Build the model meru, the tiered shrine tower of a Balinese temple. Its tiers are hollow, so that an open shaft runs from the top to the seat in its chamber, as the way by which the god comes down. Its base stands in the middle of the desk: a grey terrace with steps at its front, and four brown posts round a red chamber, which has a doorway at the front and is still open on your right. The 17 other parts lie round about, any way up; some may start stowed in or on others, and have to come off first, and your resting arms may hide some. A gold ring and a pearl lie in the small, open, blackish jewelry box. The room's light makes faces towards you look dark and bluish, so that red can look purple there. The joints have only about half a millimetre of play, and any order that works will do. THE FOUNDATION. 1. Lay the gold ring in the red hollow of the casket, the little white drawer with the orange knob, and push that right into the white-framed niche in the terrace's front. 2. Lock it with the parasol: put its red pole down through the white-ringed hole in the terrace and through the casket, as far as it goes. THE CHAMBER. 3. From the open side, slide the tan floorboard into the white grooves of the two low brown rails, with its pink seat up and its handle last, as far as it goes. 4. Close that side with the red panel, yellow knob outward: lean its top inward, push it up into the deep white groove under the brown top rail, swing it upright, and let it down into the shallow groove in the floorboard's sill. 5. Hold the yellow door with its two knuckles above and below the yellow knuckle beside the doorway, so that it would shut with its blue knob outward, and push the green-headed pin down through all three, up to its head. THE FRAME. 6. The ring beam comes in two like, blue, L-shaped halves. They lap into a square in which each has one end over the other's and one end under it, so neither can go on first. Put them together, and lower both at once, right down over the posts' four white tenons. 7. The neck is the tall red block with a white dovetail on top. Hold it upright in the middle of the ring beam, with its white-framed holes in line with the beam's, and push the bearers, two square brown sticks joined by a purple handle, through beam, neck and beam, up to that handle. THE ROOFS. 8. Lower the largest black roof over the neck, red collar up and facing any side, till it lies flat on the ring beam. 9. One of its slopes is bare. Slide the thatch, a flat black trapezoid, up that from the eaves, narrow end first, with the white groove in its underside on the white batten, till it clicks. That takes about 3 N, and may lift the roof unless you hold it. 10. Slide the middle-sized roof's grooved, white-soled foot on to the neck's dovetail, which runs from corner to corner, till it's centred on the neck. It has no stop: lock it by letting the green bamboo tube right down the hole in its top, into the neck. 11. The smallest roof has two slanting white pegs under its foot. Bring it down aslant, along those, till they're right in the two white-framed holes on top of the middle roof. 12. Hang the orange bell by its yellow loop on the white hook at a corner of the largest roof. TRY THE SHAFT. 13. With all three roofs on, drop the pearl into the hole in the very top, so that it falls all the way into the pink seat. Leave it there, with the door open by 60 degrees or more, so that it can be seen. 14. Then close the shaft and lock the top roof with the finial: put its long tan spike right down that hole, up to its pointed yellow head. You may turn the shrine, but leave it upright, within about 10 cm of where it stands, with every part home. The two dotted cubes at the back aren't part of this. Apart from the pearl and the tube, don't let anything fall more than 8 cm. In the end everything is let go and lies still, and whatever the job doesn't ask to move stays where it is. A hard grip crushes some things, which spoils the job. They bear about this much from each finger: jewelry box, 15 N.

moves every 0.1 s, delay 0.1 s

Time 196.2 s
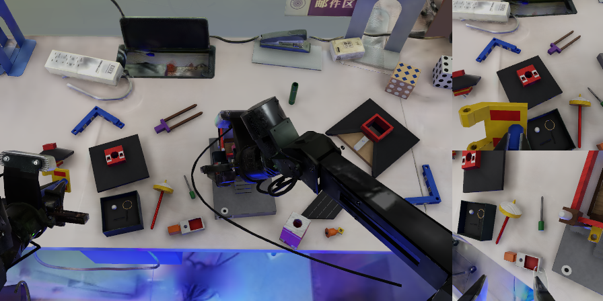C562 R490683335442578521580550535032 L427665324513558581599500484010

R491529506513503486493
R487534503515503485495
R489533503515504485500
R490529503517504485500
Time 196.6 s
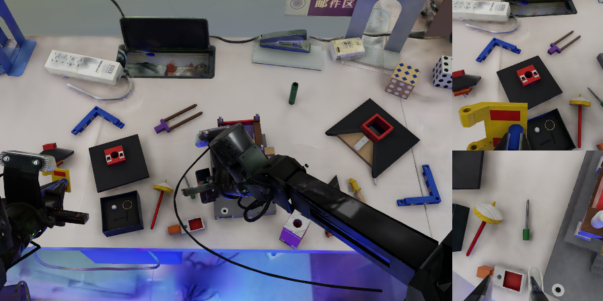C562 R485695335456582535587529540025 L427665324513558581599500484010

R491526501517504486500
R497516503511503491500
R499513503511503492500
R499513503512504492500
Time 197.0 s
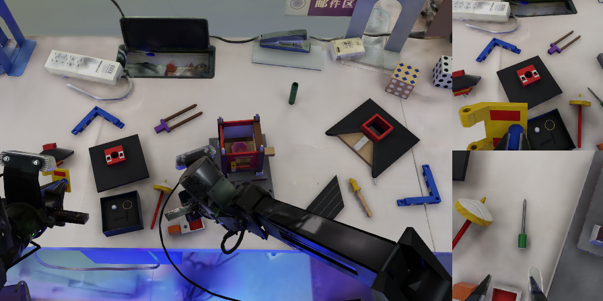C562 R481702334466581548590512543025 L427665324513558581599500484010

R497515499511503491500
R500509501508503494500
R503506506506503496500
R503507507505503497500
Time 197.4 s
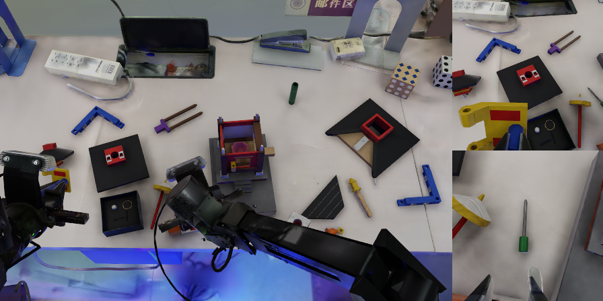C562 R479707333472578556590502543025 L427665324513558581599500484010

R502508506504503497500
R502507506503502497500
R502506506503502498500
R502505507504502498500
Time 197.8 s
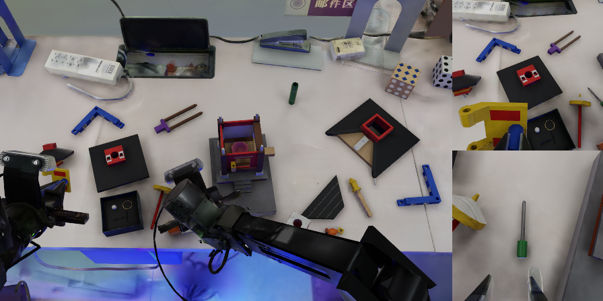C562 R478710334473578557590499543025 L427665324513558581599500484010

R503504506504503498500
R504502504503503498500
R504500503502502498500
R505500503502502498500
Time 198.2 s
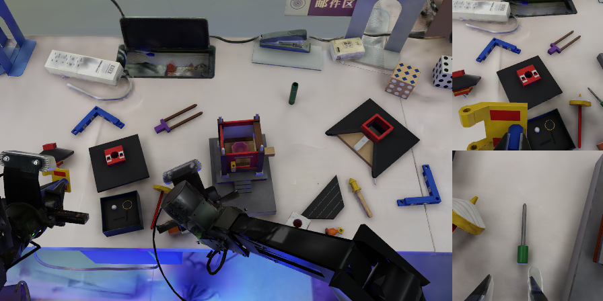C562 R477711335474577559590498543025 L427665324513558581599500484010

R505500503502502498500
R505499503502502499500
R503500502
R502500501
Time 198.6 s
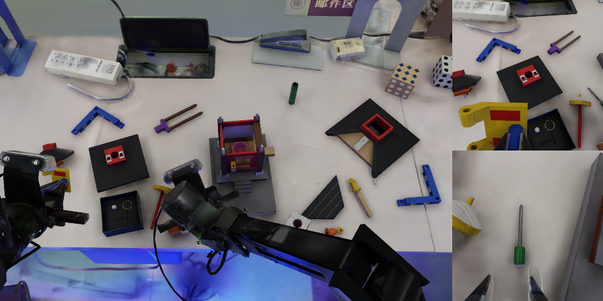C562 R478711336475576560591497542025 L427665324513558581599500484010

R502499501
hold
hold
hold
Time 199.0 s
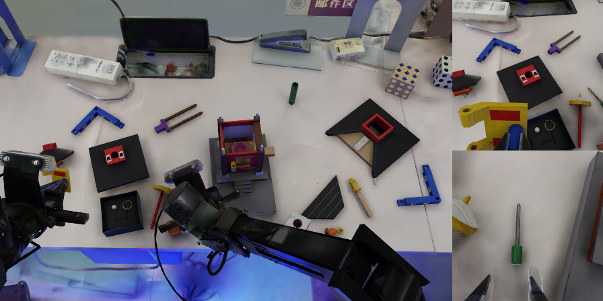C562 R478712336476576560591496541025 L427665324513558581599500484010

hold
R499504505500502500500
R498508509500503500500
R499510510500503499500
R499510508
R498508506
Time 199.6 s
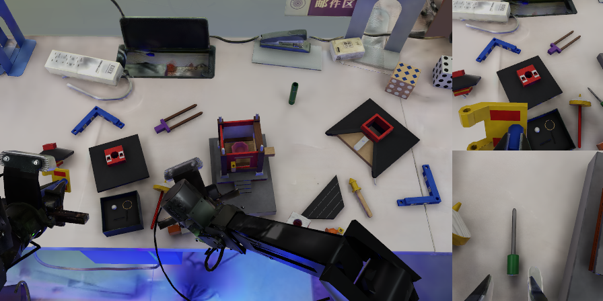C562 R478714339478576561592495539025 L427665324513558581599500484010

R497507506
R497507505
R497507505
R497507505
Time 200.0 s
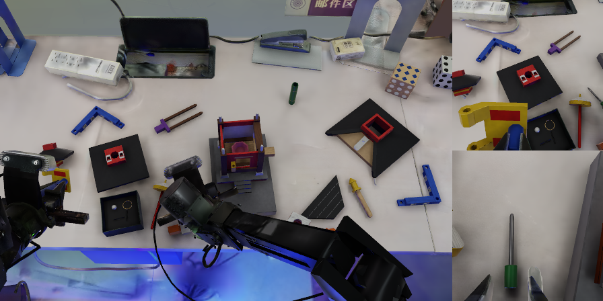C562 R477716340478576562592495538025 L427665324513558581599500484010

R498506504
R498504502
R498503500
R498502500500499501476
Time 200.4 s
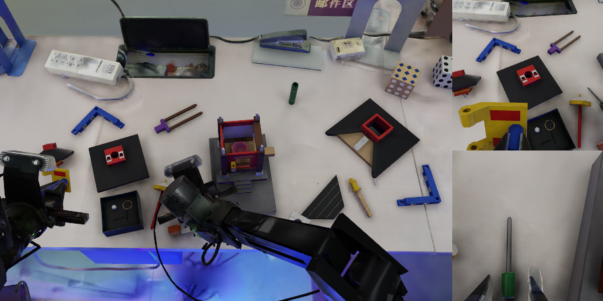C562 R477717342479576562592495538025 L427665324513558581599500484010

R498502500500499500476
R499503499499499500489
R500505497
R500504498
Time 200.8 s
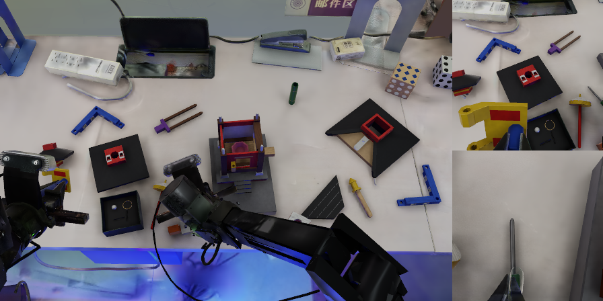C562 R477717342478575563592496538000 L427665324513558581599500484010

R501504498
R501504498
R501503498
R501503498
R501503498
R501503498
R501503498
R501503498
R500502499
R501502499
R501502499
R500502499
R500502499
R500502499
R500502499
R500502499
R500502499
R500502499
R501502499500500500524
R501502499500500500524
R502501500500501499517
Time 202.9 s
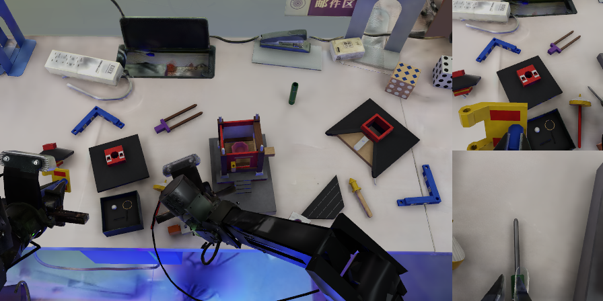C562 R475717341474575561592499540021 L427665324513558581599500484010

R506501502500502497500
R507501502500502497500
R505501501
hold
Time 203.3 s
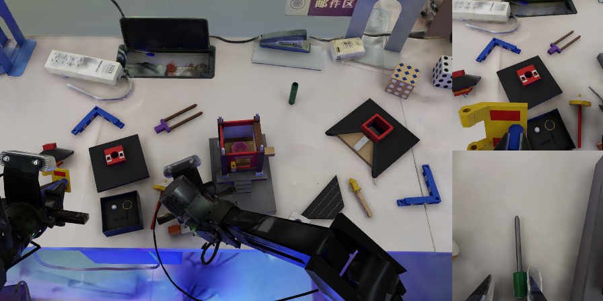C562 R478719341480577560592495538024 L427665324513558581599500484010

R496487497502500503500
R498481491502499503500
R500476487502499502500
R498471489503500504500
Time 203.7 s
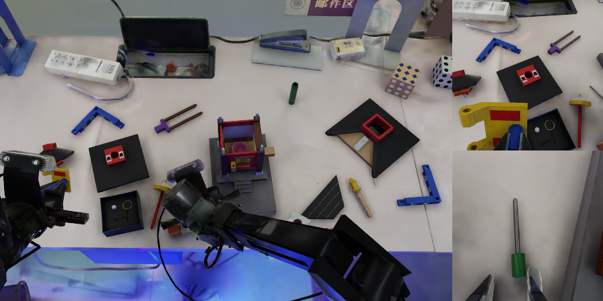C562 R480718337481579558591493540024 L427665324513558581599500484010

R496467492504501505500
R497468493504501505500
R496475498504501505500
R495481503505502505500
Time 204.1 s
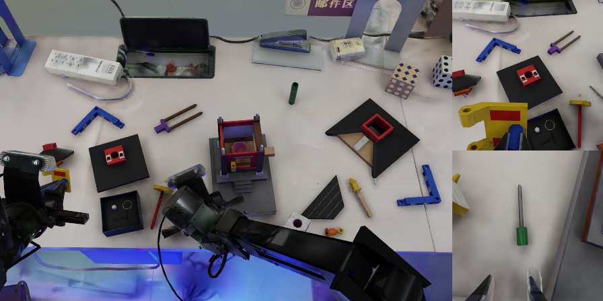C562 R481712332480579558591494540024 L427665324513558581599500484010

R494484506505502504500
R492483506505501505500
R492483507504501505500
R491483507504501505500
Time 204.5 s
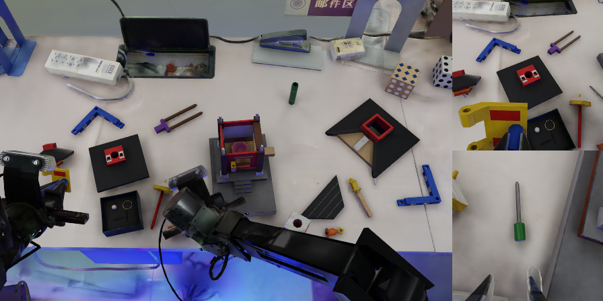C562 R482712332480579558592493540024 L427665324513558581599500484010

R493486505504501504500
R496491503503500503500
R498496502
hold
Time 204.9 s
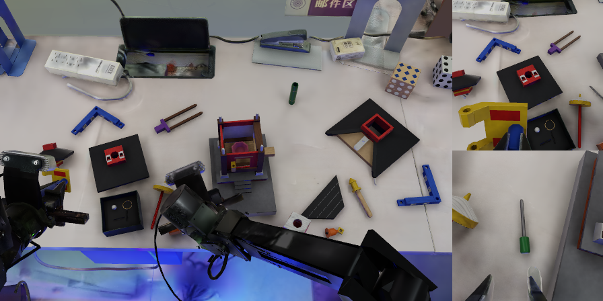C562 R480708334478576561592496539024 L427665324513558581599500484010

hold
hold
R501496497
R501492494
R500498498
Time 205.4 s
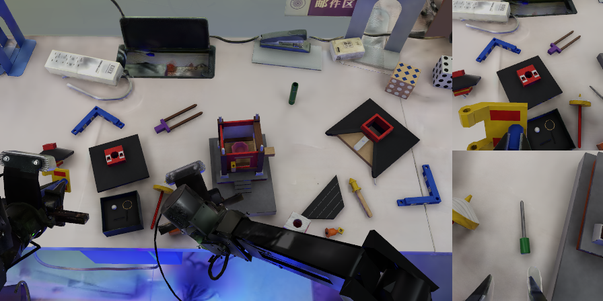C562 R480707333477575562592496539024 L427665324513558581599500484010

R498506502
R498509505
R498508506
R497507506
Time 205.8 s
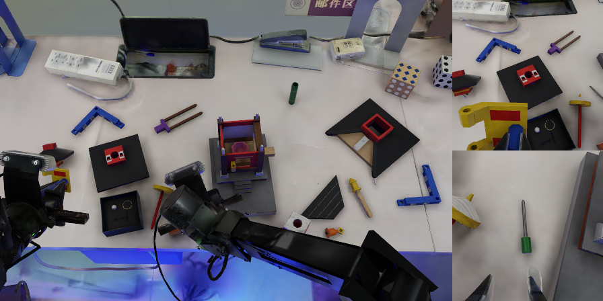C562 R479709334478576561592496539024 L427665324513558581599500484010

R497507506
R497508505
R497506504
R497503502
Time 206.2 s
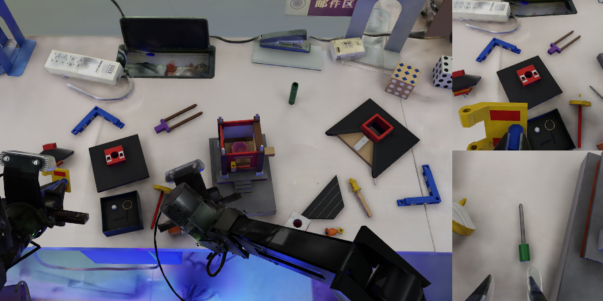C562 R479711336478575562592495538024 L427665324513558581599500484010

R497501501
R498501500
R498502500
R499503500
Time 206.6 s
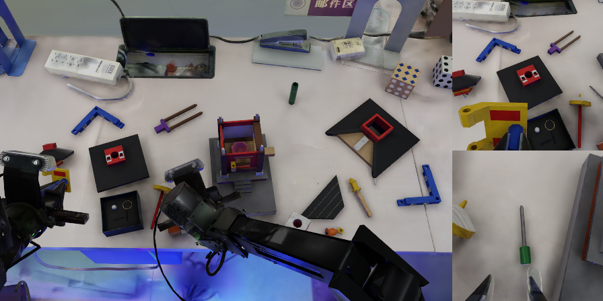C562 R479711336478575562592496539024 L427665324513558581599500484010

R499502500
hold
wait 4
R501502502499499501500
R503504504499497502500
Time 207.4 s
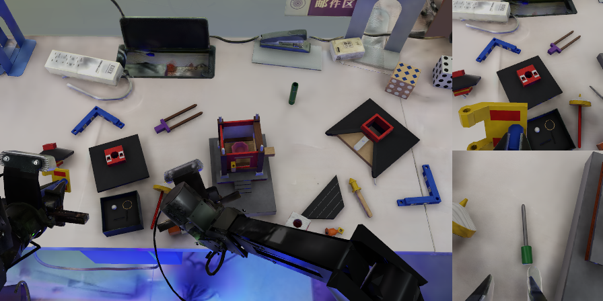C562 R478711336477576561592496540024 L427665324513558581599500484010

R505506505500497502500
R504505505500497502500
R502502505500497502500
R502502504500496502500
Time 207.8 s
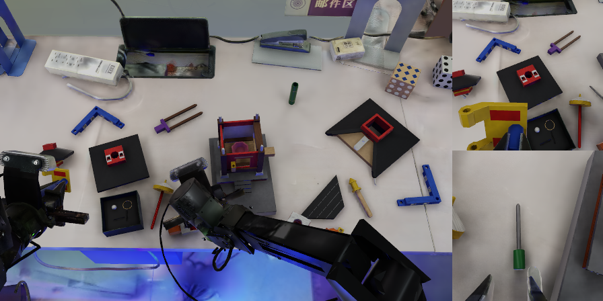C562 R480714338473576559590499543024 L427665324513558581599500484010

R503502502500497502500
hold
R500497500
R499496500
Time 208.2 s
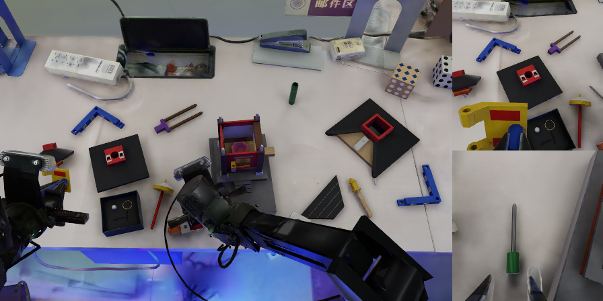C562 R481715339470576558589500545024 L427665324513558581599500484010

R500497500
hold
hold
hold
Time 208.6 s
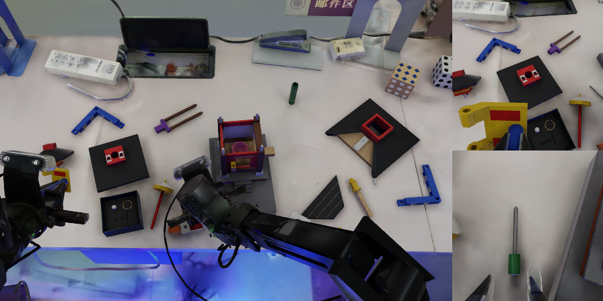C562 R481715339470575559589501545024 L427665324513558581599500484010

hold
R499504503
R498506505500501499500
R498507505
R499507505500501499495
R499507506500501499495
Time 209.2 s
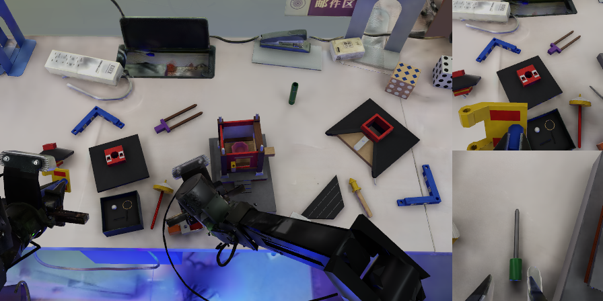C562 R480716340470575558589500545023 L427665324513558581599500484010

R499507507
R498507506
R498506505
R498504503
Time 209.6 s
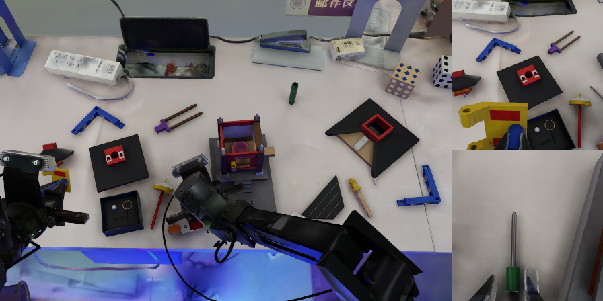C562 R479718342471576559590500545020 L427665324513558581599500484010

R499503502
R500502502
R500502502
R500502501
R500502501
R500502501
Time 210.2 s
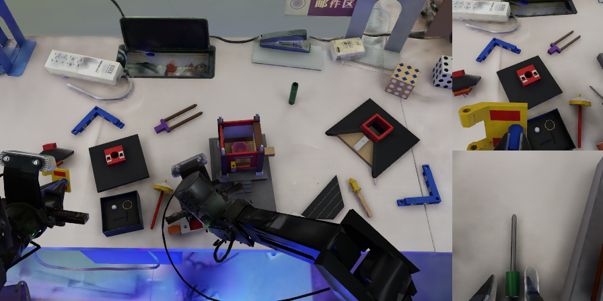C562 R479718342471576559590500544020 L427665324513558581599500484010

hold
hold
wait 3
R500501500
R500501500500501500481
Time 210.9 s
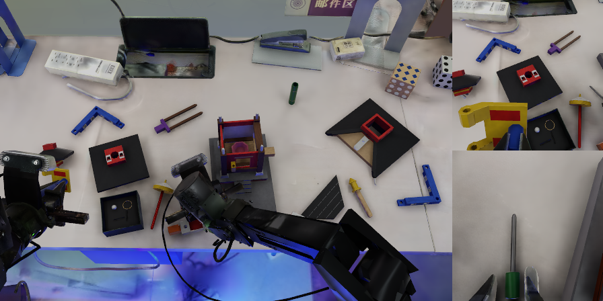C562 R479719342471576559590500544020 L427665324513558581599500484010

R500501500500501500481
R501500500500500500492
R501500500500500500492
R500500499500500500492
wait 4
L501485501
L502470501
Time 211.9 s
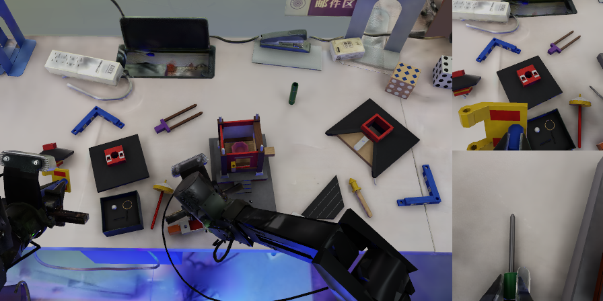C562 R479719343471575559590500544009 L427664324513558581599500484010

L501471501
L506476502500502498490
L510474503500504497490
L514467505501506496490
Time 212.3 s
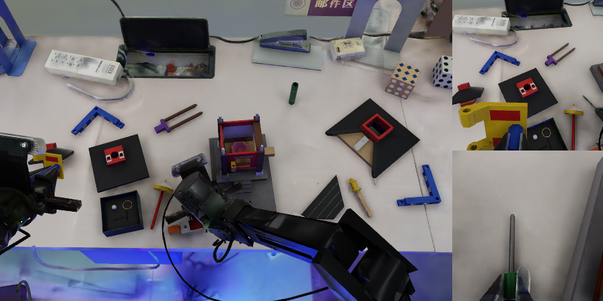C562 R479719343471575559590500544009 L429651326515556582598499482010

L511478503501504497490
L515484507501506496490
L521482513502509495490
L525476517504511494490
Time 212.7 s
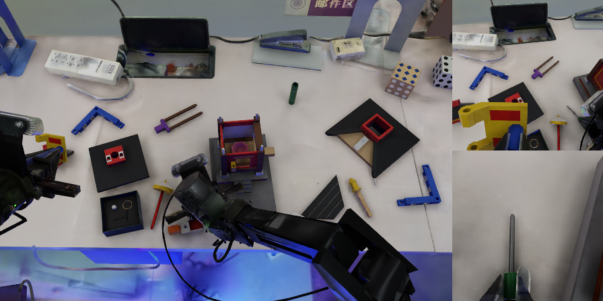C562 R479719343471575559590500544009 L434642329524553581597495474010

L527483521505511493490
L529491526506512493490
L529496528506512493490
L519496518504508495490
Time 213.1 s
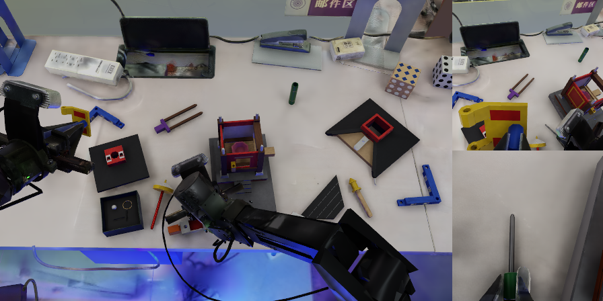C562 R479719343471575559590500544009 L444638339540546580591490460010

L520500517504508495490
L525504521505511494491
L530507525506513493490
L531509522506514493490
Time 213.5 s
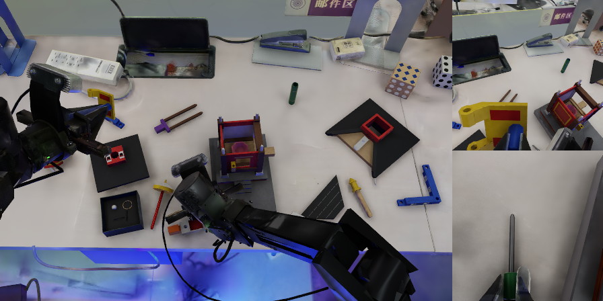C562 R479719343471575559590500544009 L452641347552539576585486449010

L531510520507514493490
L529511517506513494490
L529515514506513494490
L529517511507514494490
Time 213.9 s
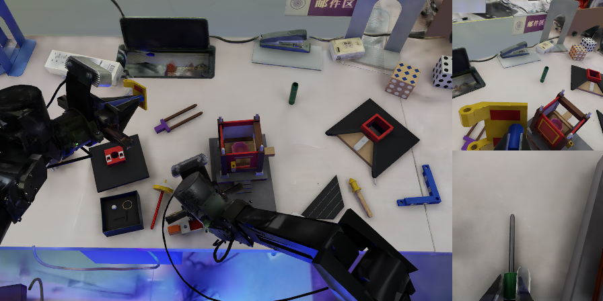C562 R479719343471575559590500544009 L463647354566531569575484436010

L527517508506514494490
L527518503506514494490
L528520499507515494491
L524520498506514495490
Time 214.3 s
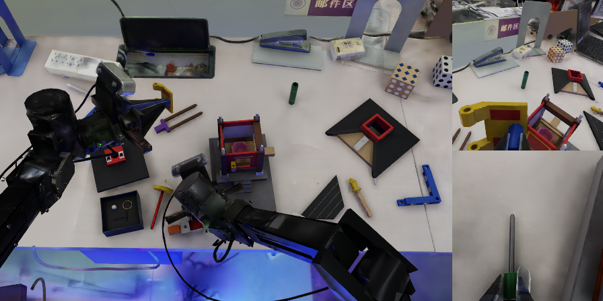C562 R479719342471575559590500544009 L473657357579522558562483423010

L523520494506514495490
L524521490506515495490
L522520489506514496490
L520520484506514496490
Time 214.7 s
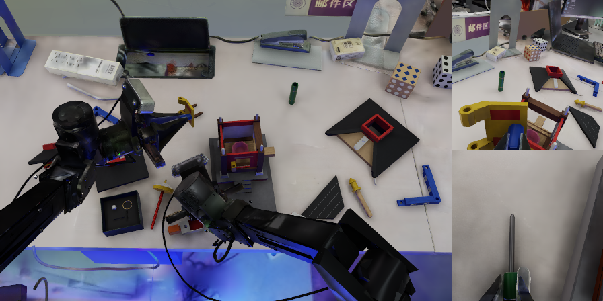C562 R479719342471575559590500544009 L481666355588515544546484413010

L520522481506515496491
L518521481505514496490
L510509488504509497490
L504499494503504498491
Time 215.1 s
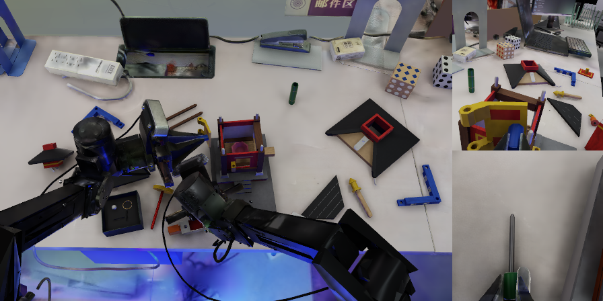C562 R479719342471575559590499544009 L487674349595509531532487406010

L501497498
L501500498
L501501498
L501501498
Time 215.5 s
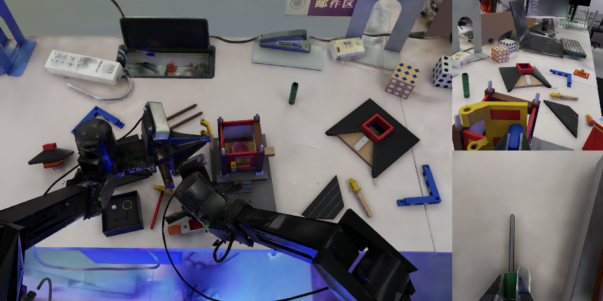C562 R479719342471575559590499544009 L487673349595508530531489406010

L501501498
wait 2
L489496500
L479492501
L482493501
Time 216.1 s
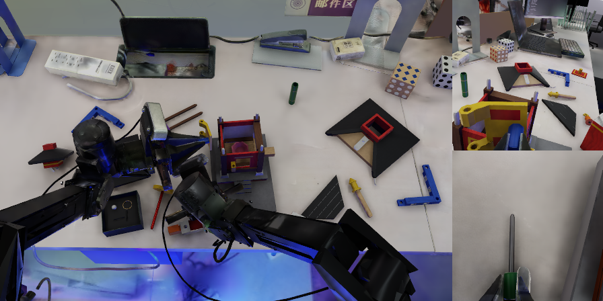C562 R479719342471575559590500544009 L484672349595507530531488406010

L485493499
L486493499
L484492500
L488494500
